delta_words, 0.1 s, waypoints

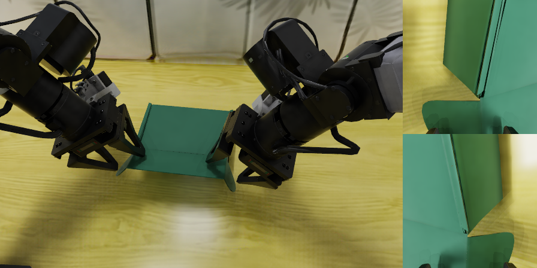R 42 438 329, -52 84 16, 80 54 -26, 56. L -117 440 348, 55 83 2, 83 -55 5, 52. Camera 514, 0 75 67, 100 0 0

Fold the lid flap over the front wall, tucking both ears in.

R right 1 tipaway 0 open 1 L left 1 down 1 near 1 tipaway 0 open 1
